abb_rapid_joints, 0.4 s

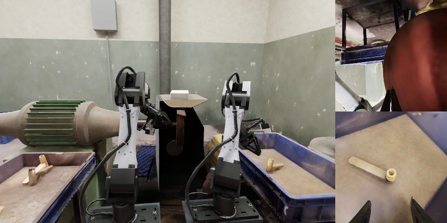R joints -30 129 99 -85 43 106, 245 -419 434, -60 -44 -67, -73 64 23, 54. L joints -6 122 106 -82 56 -75, 373 -28 534, -14 -82 -56, 96 -24 11, 0. Camera -410 62 787, 97 -9 -23, -10 -100 0
T_ROB_R: MoveAbsJ [-29.6,129.0,98.6,-84.6,43.1,106.3], vmax, fine, tool0;
T_ROB_R: g_MoveTo 54.5;
T_ROB_L: MoveAbsJ [-5.6,121.5,106.2,-81.7,56.1,-74.5], vmax, fine, tool0;
T_ROB_L: g_MoveTo 0.0;

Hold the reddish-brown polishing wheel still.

T_ROB_R: MoveAbsJ [-30.1,128.2,99.3,-85.2,44.8,106.2], vmax, fine, tool0;
T_ROB_R: g_MoveTo 54.9;
T_ROB_L: MoveAbsJ [-6.0,122.5,107.6,-82.2,57.4,-74.6], vmax, fine, tool0;
